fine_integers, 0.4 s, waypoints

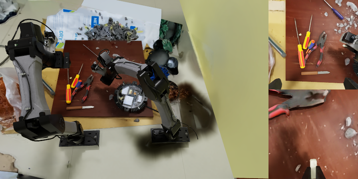R 336 118 63, 17 37 -91, 89 -45 -1, 8. L 275 292 321, 48 0 -88, 1 -100 1, 92. Camera -190 -28 888, 49 -3 -87, -4 -100 2
33618,11756,6282,-24374,-15001,-5163,819,27458,29176,32081,30382,220,7764,9200

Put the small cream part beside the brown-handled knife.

25879,18612,5768,-24628,-14533,-5529,372,27455,29168,32091,30378,215,7768,9200
